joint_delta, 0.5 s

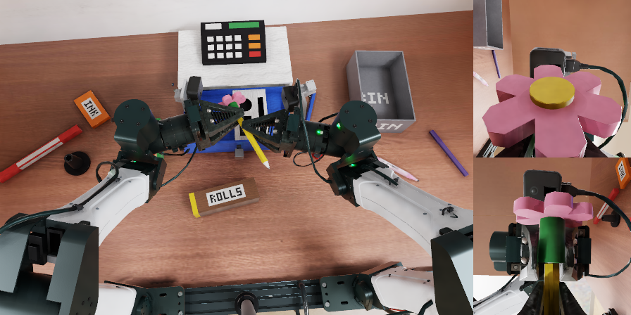R joints 15 87 35 50 -59 86, 315 -9 252, 26 96 -3, 3 -4 -100, 9. L joints -14 95 41 54 63 -90, 339 13 252, 23 -97 0, 0 0 100, 18. Camera 72 30 786, 32 -2 -95, -7 -100 0

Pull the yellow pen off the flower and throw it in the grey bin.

R501493496492478499491 L509503501506479499482
